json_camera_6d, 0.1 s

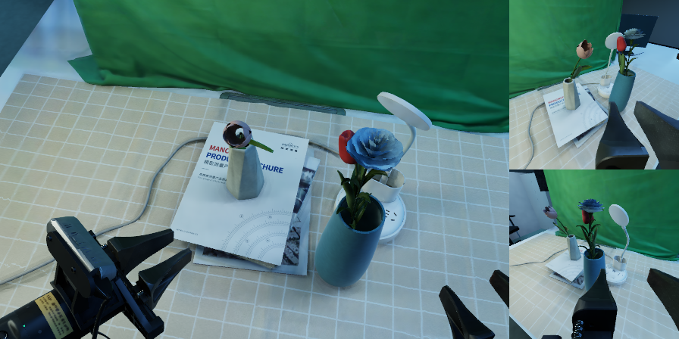R 246 135 482, -27 -62 73, 96 -22 17, 59. L -97 93 509, 72 -40 56, 68 58 -45, 29. Camera 771, 0 -55 -84
{"right": {"position": [0.246, 0.135, 0.482], "rotation": [-0.048, -0.751, -0.659, 0.961, -0.215, 0.175], "gripper": 0.059}, "left": {"position": [-0.097, 0.093, 0.509], "rotation": [0.150, -0.705, -0.694, 0.676, 0.585, -0.448], "gripper": 0.029}}

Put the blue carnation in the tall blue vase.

{"right": {"position": [0.250, 0.134, 0.476], "rotation": [-0.051, -0.745, -0.666, 0.963, -0.213, 0.165], "gripper": 0.060}, "left": {"position": [-0.097, 0.094, 0.509], "rotation": [0.151, -0.704, -0.694, 0.676, 0.585, -0.447], "gripper": 0.030}}
